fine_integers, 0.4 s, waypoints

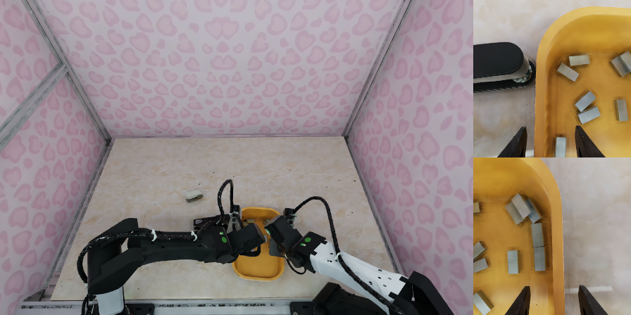R 204 -195 44, 47 4 -88, -11 -99 -10, 44. L 224 -50 49, 56 -13 -82, -9 -99 10, 44. Camera -128 -51 883, 65 0 -76, -1 -100 -1
20377,-19544,4358,-29702,1966,-7416,4370,22370,-5028,4922,28819,-875,8913,4390

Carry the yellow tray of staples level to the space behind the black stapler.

20932,-19537,4668,-29589,1979,-7809,2860,22359,-4570,4286,28926,-1052,8780,2854
